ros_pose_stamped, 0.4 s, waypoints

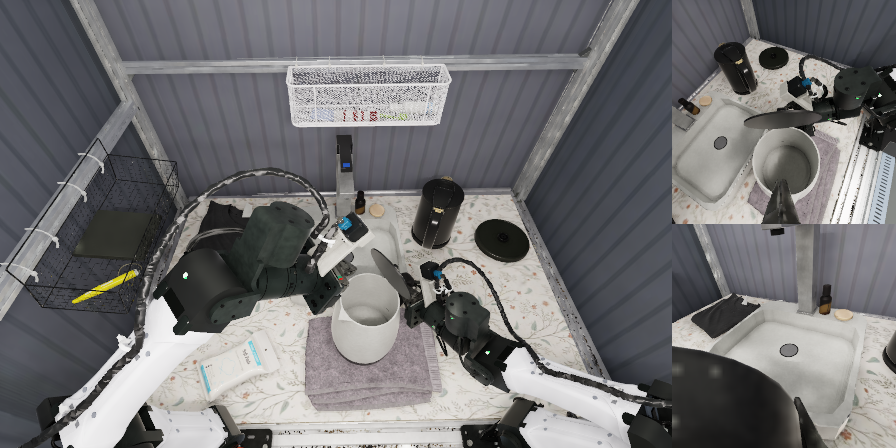R 289 -90 181, 83 51 -24, 50 -86 -9, 15. L 187 40 399, 42 -70 -58, -88 -48 -6, 0. Camera -124 64 888, 64 -1 -77, -2 -100 -1
right_pose: {position: {x: 0.2886, y: -0.0897, z: 0.1809}, orientation: {x: -0.766, y: -0.178, z: -0.586, w: 0.198}}
right_gripper: {position: 0.0148}
left_pose: {position: {x: 0.1874, y: 0.0396, z: 0.3994}, orientation: {x: 0.758, y: -0.466, z: 0.405, w: 0.210}}
left_gripper: {position: 0.0003}

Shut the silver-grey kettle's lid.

right_pose: {position: {x: 0.2824, y: -0.0884, z: 0.1252}, orientation: {x: -0.781, y: -0.194, z: -0.561, w: 0.196}}
right_gripper: {position: 0.0000}
left_pose: {position: {x: 0.2007, y: 0.0107, z: 0.3848}, orientation: {x: 0.805, y: -0.419, z: 0.371, w: 0.196}}
left_gripper: {position: 0.0000}
